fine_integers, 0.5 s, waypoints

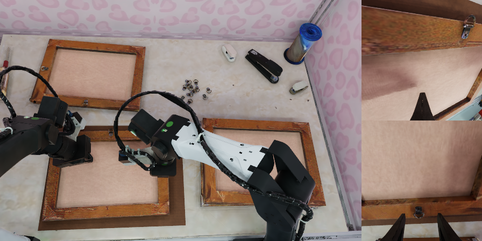R 239 -13 53, 3 7 -100, 100 -2 3, 46. L 265 191 38, 1 -43 -90, 8 -90 43, 0. Camera -8 11 863, 43 -10 -90, -4 -100 9
23924,-1294,5318,-22219,-21854,-1100,4593,26460,19105,3753,26932,1061,-122,0

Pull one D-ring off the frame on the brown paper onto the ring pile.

22237,-3222,2118,-22152,-22308,489,4646,24488,20551,2049,27810,1389,-1053,0
